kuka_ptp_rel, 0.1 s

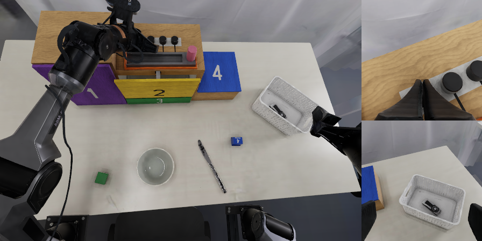R joints -25 50 -57 6 47 -6, 251 -398 350, 77 -30 -57, -36 -93 -1, 97. L joints -23 122 -120 -2 46 2, 551 56 251, 66 -29 -69, -41 -91 0, 0. Camera 150 -6 707, 29 -10 -95, -5 -99 9

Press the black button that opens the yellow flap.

R: GRIP(97.6)
L: PTP_REL {A1 -0.01, A2 -0.05, A3 0.13, A4 -0.04, A5 -0.16, A6 0.00}
